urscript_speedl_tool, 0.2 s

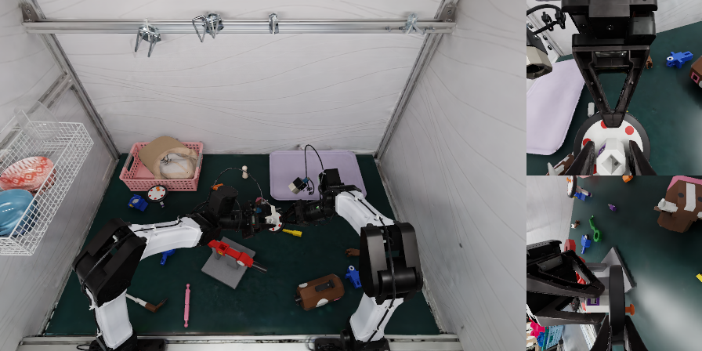R 67 755 463, -82 56 7, 55 77 31, 12. L 27 753 458, 89 40 23, 11 30 -95, 29. Camera 900, 0 76 65, 100 0 0

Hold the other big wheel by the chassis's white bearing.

speedl(in_tool([-0.005, -0.003, 0.007, 0.00, 0.00, 0.00]), a=5) # right
rq_move(255) # right
speedl(in_tool([-0.001, -0.001, -0.001, 0.00, 0.00, 0.00]), a=5) # left
rq_move(174) # left
